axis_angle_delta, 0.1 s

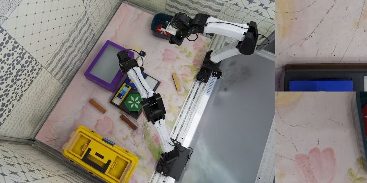R 271 -296 165, 42 0 -91, -1 -100 0, 18. L 376 -68 82, -10 -46 -88, -99 9 6, 11. Camera 158 376 1189, 14 -28 -95, -89 -45 0

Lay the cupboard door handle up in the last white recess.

right rotation: 0.02 0.98 -0.20 0.1; gripper: 1.6
left position: 0.0 0.0 0.1; rotation: -0.34 -0.94 0.00 0.6; gripper: 3.4
